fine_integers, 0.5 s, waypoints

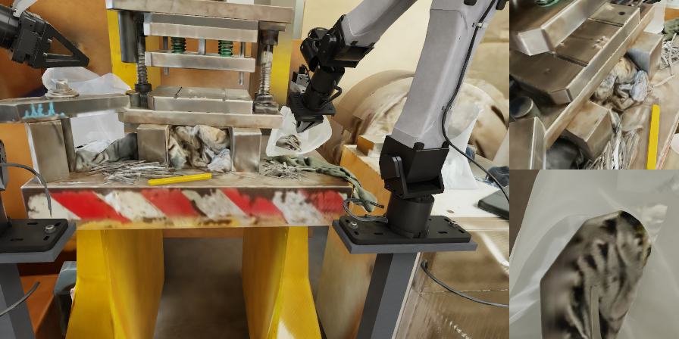R 358 -223 79, 57 10 -82, 18 -98 0, 6. L 175 221 232, 55 -75 -38, -83 -53 -16, 28. Camera -417 6 274, 92 -14 -37, -13 -99 6
35767,-22341,7947,-29341,-2642,-9305,591,17517,22133,23235,19618,-12218,14437,2843

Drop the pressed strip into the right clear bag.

35914,-22267,8058,-29281,-2717,-9415,1858,17518,22132,23226,19622,-12226,14433,2914
